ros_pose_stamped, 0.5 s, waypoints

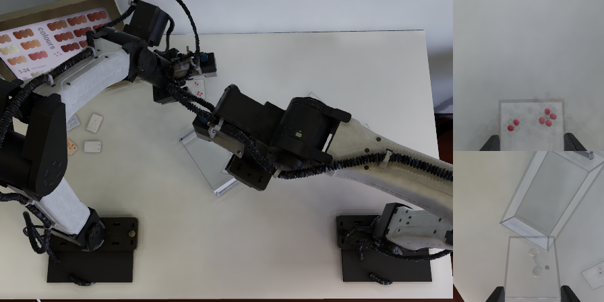R 121 -14 173, -2 28 -96, 88 -45 -15, 42. L 317 101 35, 1 -48 -88, -99 -10 4, 48. Camera 2 0 851, 20 2 -98, -1 -100 -3
right_pose: {position: {x: 0.1206, y: -0.0138, z: 0.1734}, orientation: {x: -0.849, y: -0.508, z: -0.066, w: 0.127}}
right_gripper: {position: 0.0417}
left_pose: {position: {x: 0.3168, y: 0.1012, z: 0.0351}, orientation: {x: 0.721, y: -0.647, z: 0.169, w: 0.182}}
left_gripper: {position: 0.0475}

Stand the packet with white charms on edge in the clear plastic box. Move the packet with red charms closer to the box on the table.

right_pose: {position: {x: 0.1257, y: 0.0272, z: 0.1652}, orientation: {x: -0.952, y: -0.305, z: 0.004, w: 0.009}}
right_gripper: {position: 0.0346}
left_pose: {position: {x: 0.3153, y: 0.1024, z: 0.0226}, orientation: {x: 0.707, y: -0.654, z: 0.189, w: 0.192}}
left_gripper: {position: 0.0407}
